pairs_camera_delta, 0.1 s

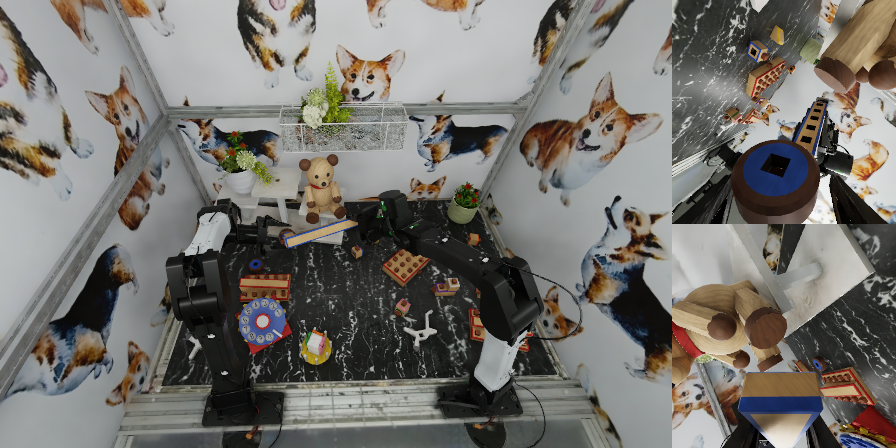R 47 -4 884, -68 -9 72, 20 93 30, 31. L -150 39 860, 93 7 37, 15 -97 -17, 67. Camera 884, 0 -65 -76

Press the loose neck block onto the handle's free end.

R: position x=+1 y=-2 z=-4 rotation rx=+0.6 ry=-0.5 rz=+0.0 grip=-31 | L: position x=-5 y=-1 z=+4 rotation rx=+0.2 ry=-0.8 rz=+0.7 grip=+1
